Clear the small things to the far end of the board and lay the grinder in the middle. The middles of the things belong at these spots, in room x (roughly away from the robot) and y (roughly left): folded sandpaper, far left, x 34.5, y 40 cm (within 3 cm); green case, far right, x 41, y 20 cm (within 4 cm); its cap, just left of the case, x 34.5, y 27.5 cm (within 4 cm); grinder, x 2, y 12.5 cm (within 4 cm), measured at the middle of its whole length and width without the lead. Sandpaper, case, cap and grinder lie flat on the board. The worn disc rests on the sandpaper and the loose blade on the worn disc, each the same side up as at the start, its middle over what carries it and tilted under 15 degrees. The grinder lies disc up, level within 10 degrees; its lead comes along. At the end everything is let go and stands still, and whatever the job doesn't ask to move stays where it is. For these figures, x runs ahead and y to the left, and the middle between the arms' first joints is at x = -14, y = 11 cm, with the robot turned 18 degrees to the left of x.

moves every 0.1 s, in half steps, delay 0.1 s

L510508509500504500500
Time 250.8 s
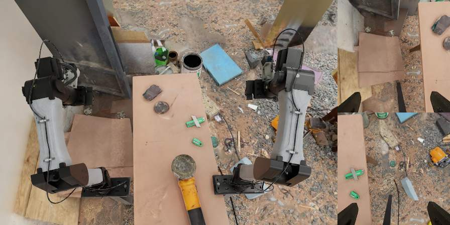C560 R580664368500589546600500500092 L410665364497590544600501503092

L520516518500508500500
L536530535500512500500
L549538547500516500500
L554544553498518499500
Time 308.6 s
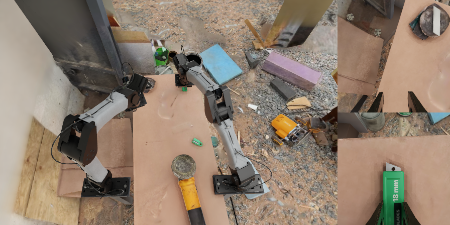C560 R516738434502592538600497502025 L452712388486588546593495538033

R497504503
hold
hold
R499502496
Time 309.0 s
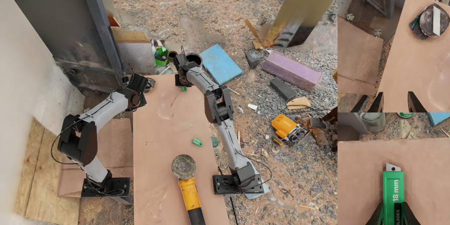C560 R516738435502592540600497502025 L452712388486588546593495538033

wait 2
R501502498498500501518
R501502498498500501518
R501500498498500501514
hold
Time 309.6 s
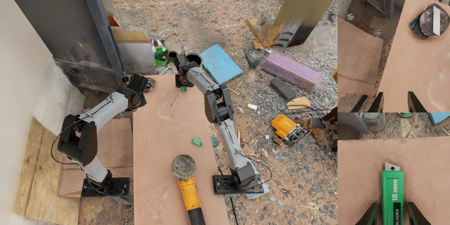C560 R516739435501592539600498502042 L452712388486588546593495538033

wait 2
R495484505504500501500
R493468510507500504500
R493442510509496505500
R491416510513494506500
R494402486513486506500
R497390466515480506500
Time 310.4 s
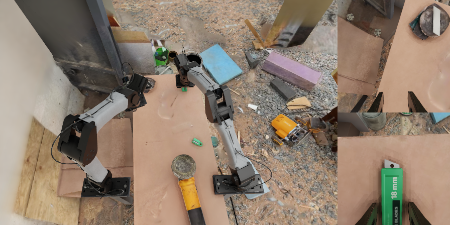C560 R516738433500593537600498505042 L452712388486588546593495538033

R500392448515474506500
R500406440513472506500
R501432432510472503500
R500450425508470502500
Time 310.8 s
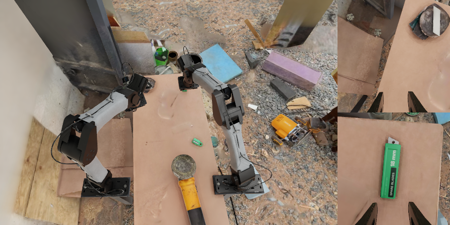C560 R519729421495593538599499516042 L452712388486588546593495538033

R500458425507470504500
R498456427509470505500
R493454427513468506505
R491454427513466506505
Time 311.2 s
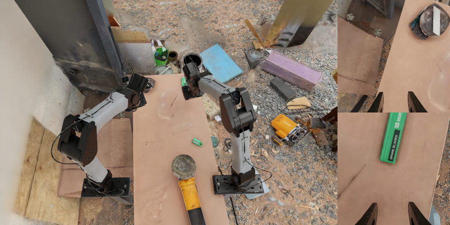C560 R523729407490593535596500529044 L452712388486588546593495538033

R490458424512464508500
R486460425514464508500
R486464423514464508500
R486464423512464508500
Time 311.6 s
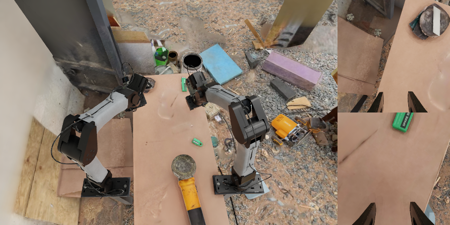C560 R525729393483592534590501543046 L452712388486588546593495538033

R486466423512464508500
R486468425512464508500
R486470423512464508505
R488472424514464508505
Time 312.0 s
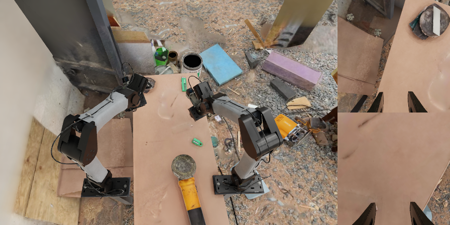C560 R527728378476592531582502557049 L452712388486588546593495538033

R488474424514464508500
R488476424512464508500
R488480426512464508500
R488484430512466508500
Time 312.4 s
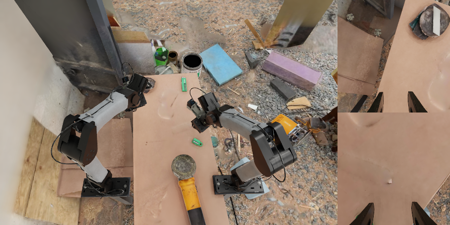C560 R528728364470591529572502569051 L452712388486588546593495538033

R487484451510472507500
R486486461510476507500
R486488463509478507500
R487490463509480507500
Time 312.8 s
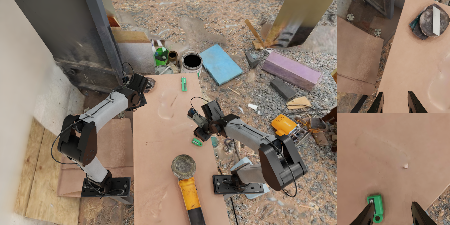C560 R529729355466590527564501577051 L452712388486588546593495538033

R485488471509482507500
R485488479507486506500
R486488484507486506500
R488488484507488506500
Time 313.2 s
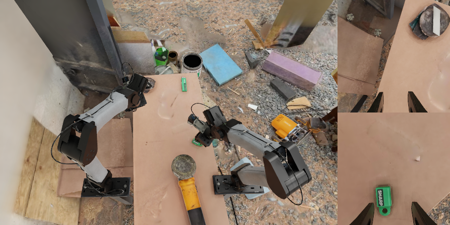C560 R529730351464590525559501580051 L452712388486588546593495538033

R488488484507488506500
R485488485507488506500
R485490485507488506500
R487488488507490506500
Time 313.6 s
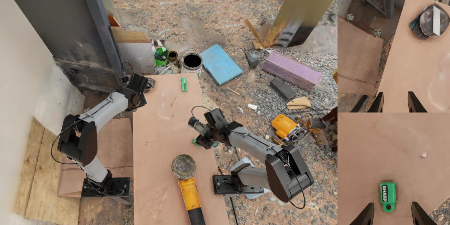C560 R530731348462589524556501583051 L452712388486588546593495538033

R485486494507492506500
R484482500507494506500
R485484502507494506500
R485484502507494506500
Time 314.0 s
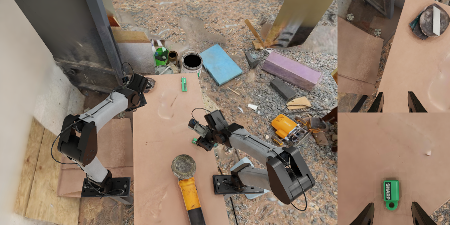C560 R530731347462589524555501583051 L452712388486588546593495538033

R485484502507496506500
R487486503505496505500
R493490502
R495494503
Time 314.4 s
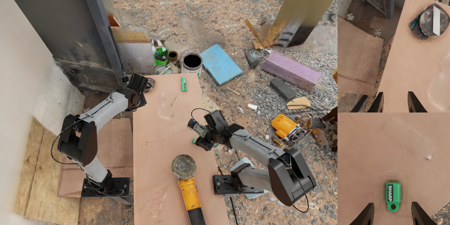C560 R528730347460588525554501584051 L452712388486588546593495538033

R497494503
R499496504
R499496504
R499496504
R499496504
R499496504
R499496504
R499496504
R499496504
R499496504
R499496504
R499496504
R499496504
R499496504
hold
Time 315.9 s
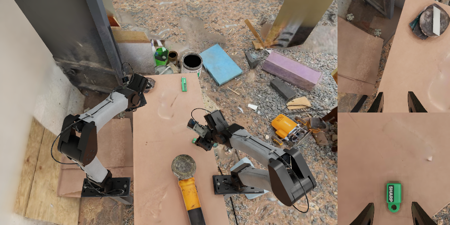C560 R528729347459588525553501585051 L452712388486588546593495538033

hold
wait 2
R498510501
R498520501
R498534499
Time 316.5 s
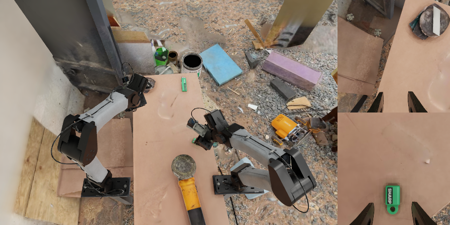C560 R527728349457586528553499585051 L452712388486588546593495538033

R503546488493502494500
R507554481490502493500
R509556476488502492500
R511552476488502492500
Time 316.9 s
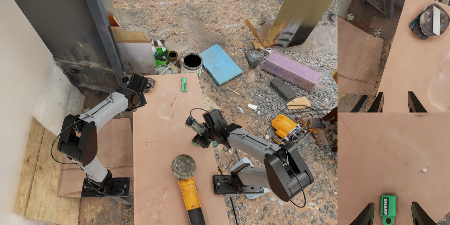C560 R525731351456585529553498585051 L452712388486588546593495538033

R511550474490502493500
R511548474490502493500
R511550474488504492500
R513546475488504492500
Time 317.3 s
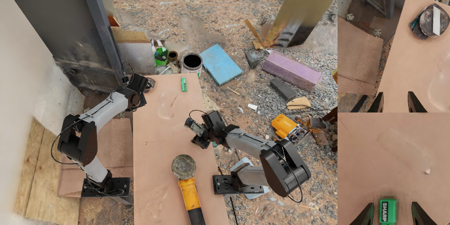C560 R524733351456585529552498585051 L452712388486588546593495538033

R516540473488504492500
R516536473490504493500
R515534475490504493500
R515534475490504493500
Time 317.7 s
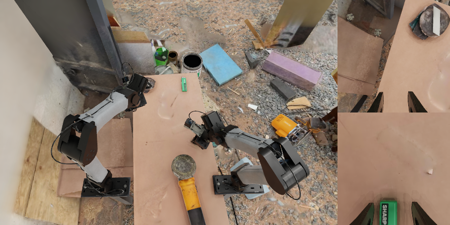C560 R524734351456585529552498585051 L452712388486588546593495538033

R515532475490504493500
R512524480491504493500
R507514490497502495500
R505508495
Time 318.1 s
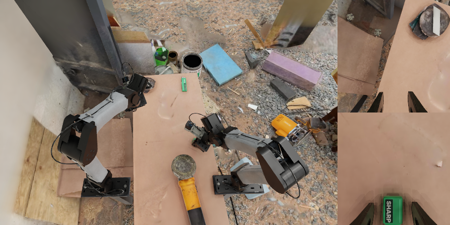C560 R525738348458587526553501585051 L452712388486588546593495538033

R505504497
hold
hold
hold
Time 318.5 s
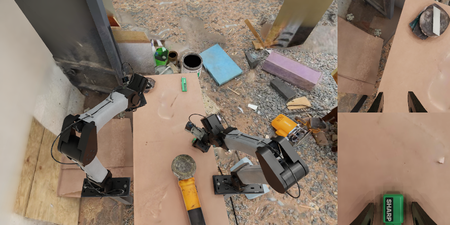C560 R526738348459588526554500584051 L452712388486588546593495538033

R500500500500500500460
R500500500500500500460
R500500500500500500476
R500500500500500500483
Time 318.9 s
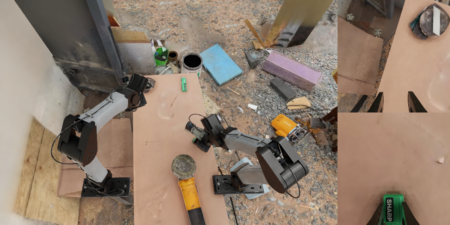C560 R526738348459588526554500584024 L452712388486588546593495538033

R500500500500500500482
R500500500500500500482
R495486505501500502490
R492470508505500505490
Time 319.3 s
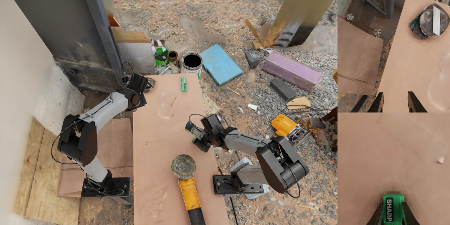C560 R526738348460588526554500584024 L452712388486588546593495538033

R486442519508500508490
R479416529512500510490
R465408559512502510490
R458416575510504509490
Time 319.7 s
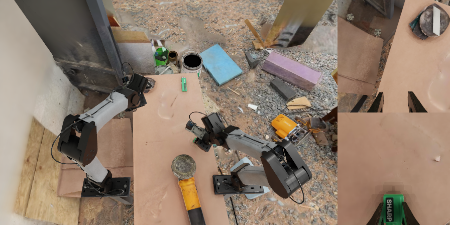C560 R525731349459587526554500584024 L452712388486588546593495538033

R459446586505504505490
R463470587500504500490
R464482590496504499490
R465482594498506499490
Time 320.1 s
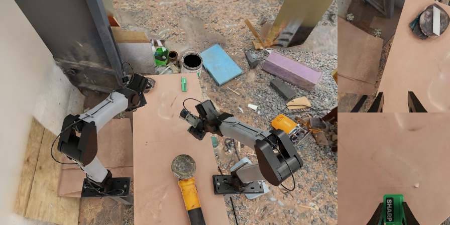C560 R519727361460588525555501584024 L452712388486588546593495538033

R465480596502506501490
R465482594503506503490
R467482595505506504490
R467484597505506504490
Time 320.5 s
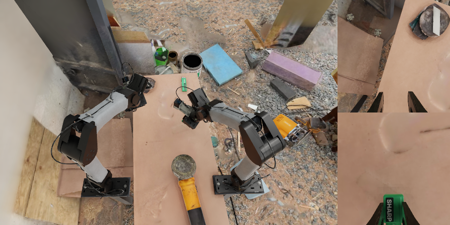C560 R512727374461589525556501583024 L452712388486588546593495538033

R467484597503506503490
R467484597503506503490
R468484597503506503490
R468486597503508503490
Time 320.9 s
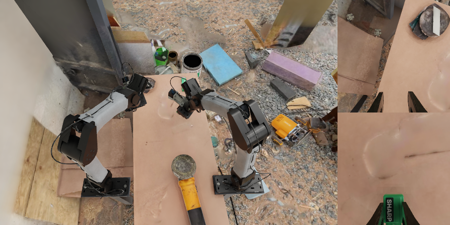C560 R506728388462589525557501582024 L452712388486588546593495538033

R468486597505508504490
R469488595503508503490
R471488596504508501490
R472488598504508501490
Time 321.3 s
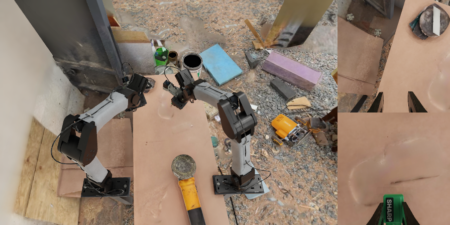C560 R499728400462589526559502581024 L452712388486588546593495538033

R472488598506508502490
R474490599505508504490
R475494597505508504490
R478498592503506503490
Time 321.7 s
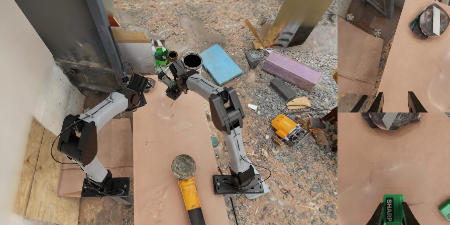C560 R493728414462589527560501580024 L452712388486588546593495538033

R489500570503506503490
R496512553503506503490
R499518541504506501490
R500522537504506501490
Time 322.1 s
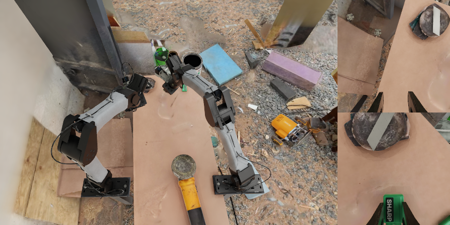C560 R490731421463588528561501579024 L452712388486588546593495538033

R503524534
R501514532
R502508530505504504490
R503504528505504504490
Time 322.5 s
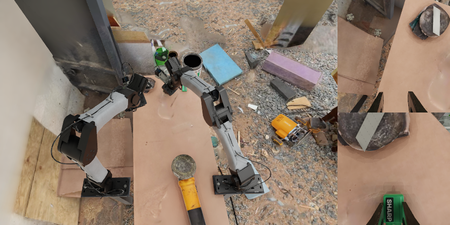C560 R490736422464589527562501579024 L452712388486588546593495538033

R506506524505504504490
R506512523
R509518519
R511522513
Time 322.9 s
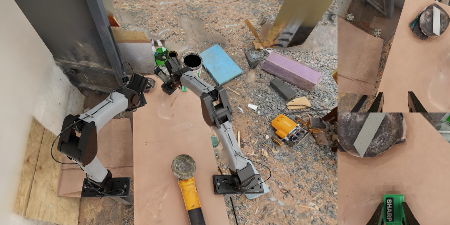C560 R489735424462588530562500579024 L452712388486588546593495538033

R514524510
R514522508
R514520508
R514520508
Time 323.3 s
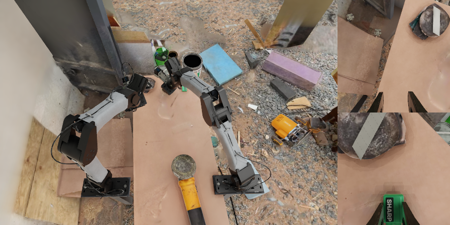C560 R488736425462587530562500579024 L452712388486588546593495538033

R514520508
R513516506
R509510505
R503504503
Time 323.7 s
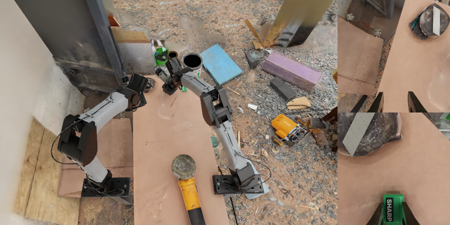C560 R490738425463588530563500578024 L452712388486588546593495538033

hold
hold
hold
R498498499500500500518
R498498499500500500518
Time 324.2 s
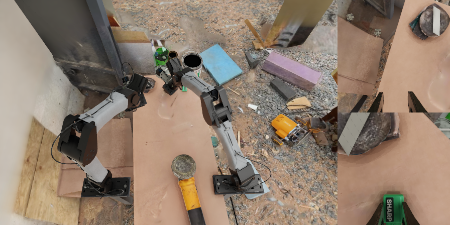C560 R490738426463588530563501578027 L452712388486588546593495538033

R498498499500500500514
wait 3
R496484507504500501500
R495468511507500504500
R492442512509500505500
R490416512510500507500
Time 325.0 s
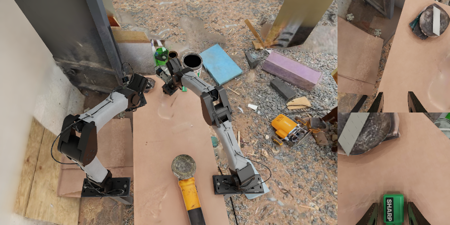C560 R490738425463588530563501577041 L452712388486588546593495538033

R493396496510504507500
R498382479510508507500
R506376456507510504500
R507378440506510502500
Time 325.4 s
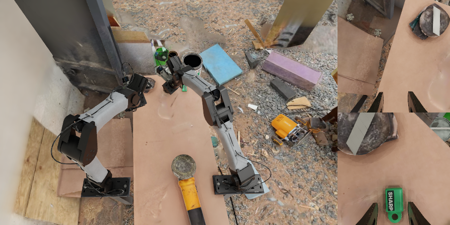C560 R492731423464588530566501575041 L452712388486588546593495538033

R504396426504508501505
R504416418502508501505
R509430415502510501506
R511430418502510501500
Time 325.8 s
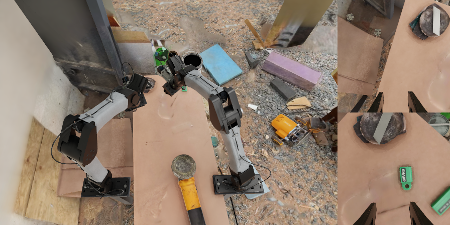C560 R494722410467590530569502572047 L452712388486588546593495538033

R510426422506510502500
R507424423507512504500
R508428419509512505505
R508432419509512505505
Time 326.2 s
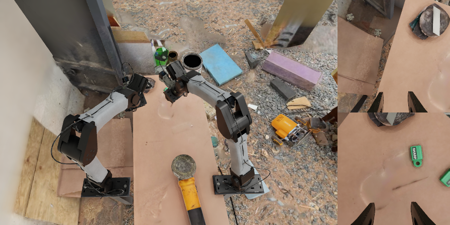C560 R496715397469590531573502568051 L452712388486588546593495538033

R510436420507512504505
R512440420507512504500
R513448418507514504505
R516454415506514502500
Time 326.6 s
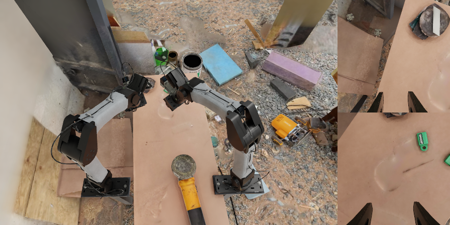C560 R498710384471590533576501564057 L452712388486588546593495538033

R516458413506514502500
R518462414506514502500
R520466414506514502506
R522470415505516504506
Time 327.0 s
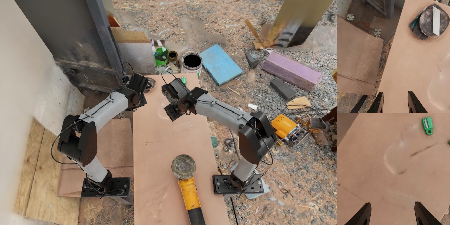C560 R499707370473590535580500561061 L452712388486588546593495538033

R522474415505516504505
R524476415505516504500
R523478417506516502500
R523478417506516502500
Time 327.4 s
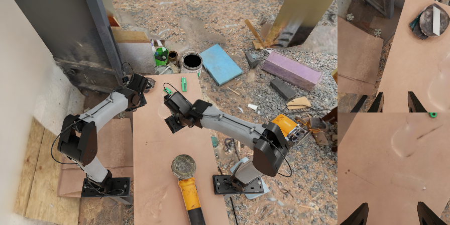C560 R502705356476590536583500556066 L452712388486588546593495538033

R523478419505518504506
R524480422505518504506
R526480424505520504505
R526482424507520504500
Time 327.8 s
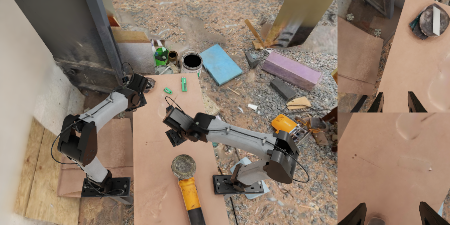C560 R504704341479590537585498552072 L452712388486588546593495538033

R526482424507520506505
R525482426507520506500
R524482428506522508500
R523484427506522508500
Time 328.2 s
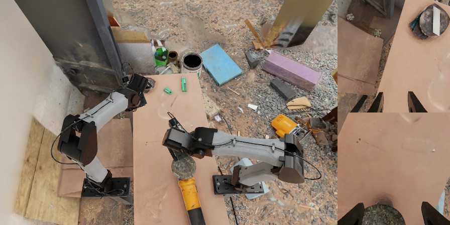C560 R507703327482590539587497548076 L452712388486588546593495538033

R524484428506522508505
R522482429506522508505
R520480431507524512505
R513476431506524514500
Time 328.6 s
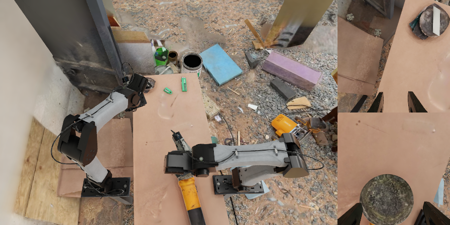C560 R511703312487590541590493544082 L452712388486588546593495538033

R507474431506524516505
R501474430505524518500
R502480428503524518500
R504486426501524517500
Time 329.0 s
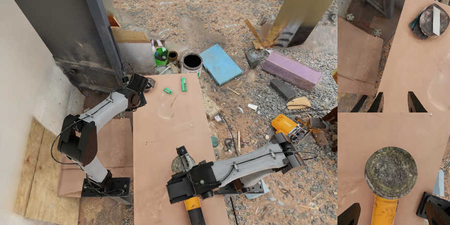C560 R514702299490589544592492538086 L452712388486588546593495538033

R502504432501522517506
R502516440500522516506
R501512461501518513500
R501518475499514510500
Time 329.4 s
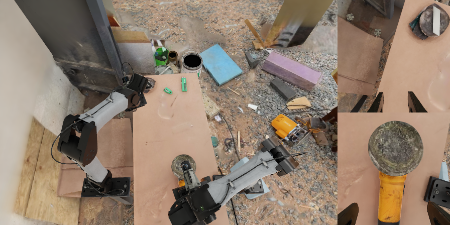C560 R515706289491588546595494530091 L452712388486588546593495538033

R500524485499510510500
R505530489498508506500
R510530494
R510524494
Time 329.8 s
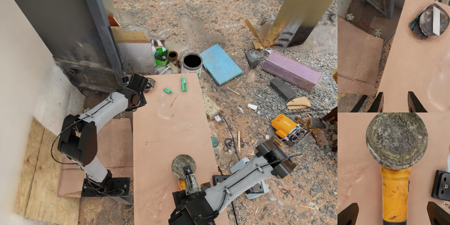C560 R514710287490588546597498525091 L452712388486588546593495538033

R507518496502502501500
R507516498
R506518500
R508518500499500502500
